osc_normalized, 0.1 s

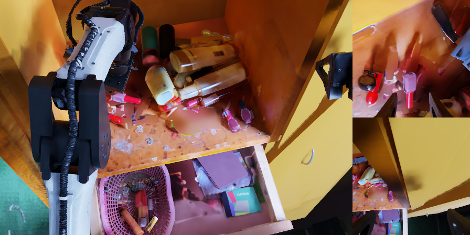R 273 -271 302, 83 2 -56, 1 -100 -3, 94. L 511 127 65, 27 17 -95, 90 -40 19, 44. Camera -59 75 705, 56 -10 -82, -18 -98 0

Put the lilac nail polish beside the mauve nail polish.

[0.000, 0.000, 0.000, 0.000, 0.000, 0.000, -1.00, -0.002, -0.001, -0.008, -0.006, 0.002, 0.002, 0.05]
